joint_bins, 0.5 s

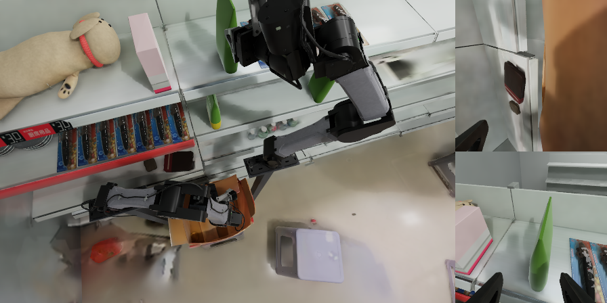R joints 69 54 100 -72 52 21, 179 -198 483, 93 24 -28, 25 -97 0, 61. L joints -113 154 83 -43 -39 -33, -14 -21 -155, 71 6 -70, -70 1 -71, 92. Camera -233 -52 816, 37 -10 -92, -27 -96 0

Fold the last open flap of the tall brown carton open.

128 128 128 128 128 128 166 153 105 102 154 120 161 255
